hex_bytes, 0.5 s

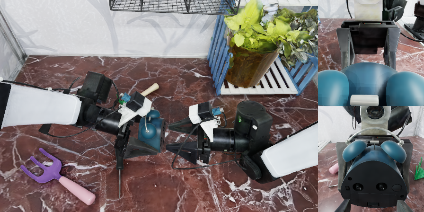R 43 471 292, -99 12 13, 13 4 99, 59. L -1 474 298, 95 27 -15, -14 -5 -99, 88. Camera 570, 1 77 64, 100 -2 0

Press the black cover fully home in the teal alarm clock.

7FB81B8827EE7F78067FA7F77F77F78057F97FB3E1
